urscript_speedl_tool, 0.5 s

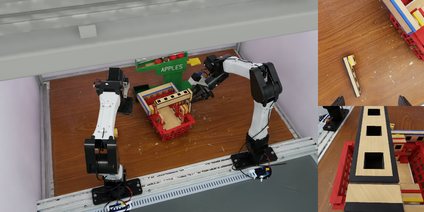R 158 995 950, -77 51 -38, -44 2 90, 31. L -135 947 833, 10 91 41, 99 -3 -17, 57. Camera 1164, 1 74 67, 100 -1 0

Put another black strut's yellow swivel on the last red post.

speedl(in_tool([0.000, 0.000, 0.000, 0.00, 0.00, 0.00]), a=5) # right
rq_move(255) # right
speedl(in_tool([-0.114, -0.044, 0.078, 0.14, -0.13, -0.29]), a=5) # left
rq_move(97) # left
